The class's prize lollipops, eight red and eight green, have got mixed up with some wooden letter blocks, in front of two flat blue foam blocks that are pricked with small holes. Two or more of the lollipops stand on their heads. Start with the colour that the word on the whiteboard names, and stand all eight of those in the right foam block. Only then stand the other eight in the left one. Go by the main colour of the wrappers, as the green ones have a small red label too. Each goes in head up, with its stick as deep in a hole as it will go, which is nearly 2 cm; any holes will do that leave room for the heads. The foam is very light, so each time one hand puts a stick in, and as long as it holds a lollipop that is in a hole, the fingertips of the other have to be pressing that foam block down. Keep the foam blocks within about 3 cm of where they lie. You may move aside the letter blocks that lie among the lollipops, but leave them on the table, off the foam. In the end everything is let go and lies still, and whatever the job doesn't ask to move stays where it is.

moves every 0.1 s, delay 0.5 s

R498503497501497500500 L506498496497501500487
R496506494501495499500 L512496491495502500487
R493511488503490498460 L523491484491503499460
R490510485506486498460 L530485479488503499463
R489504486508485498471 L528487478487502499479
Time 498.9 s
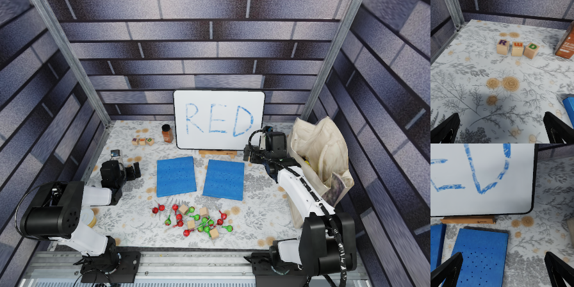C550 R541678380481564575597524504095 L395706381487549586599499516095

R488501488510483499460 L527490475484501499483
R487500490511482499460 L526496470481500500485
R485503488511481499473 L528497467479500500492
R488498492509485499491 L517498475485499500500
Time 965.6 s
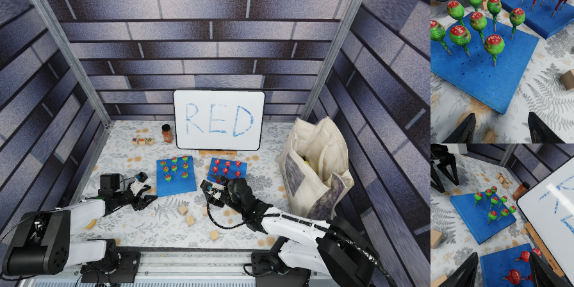C550 R491684347432535564547453575060 L430712348564561547563495422060

R499498498 L503476514512502498500
L502486510508501499500
L501493507505501499500
L500497504
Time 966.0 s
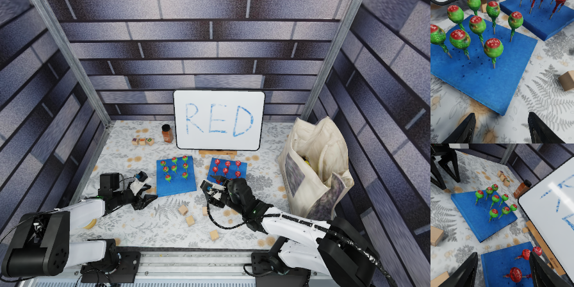C550 R491684347432536564546454575060 L431709349565559548562496421060

hold
L499503500
L499503500
L499503499
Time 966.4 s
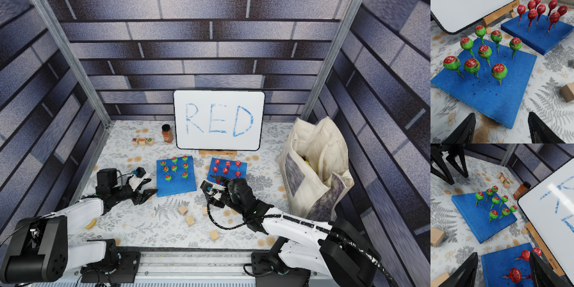C550 R491683346432536564546453575060 L432703353568552552560503420060

L499502499
hold
hold
hold
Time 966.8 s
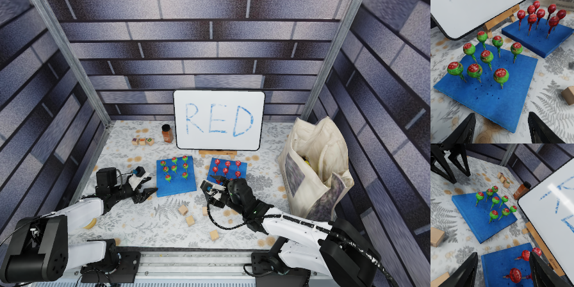C550 R491683346432536564546453575060 L432702354568550553559505420060

hold
hold
hold
hold
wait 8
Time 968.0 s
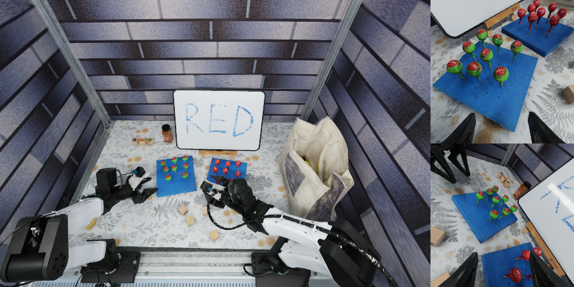C550 R491684346432536564546454575060 L432702354568551553559504420060

done
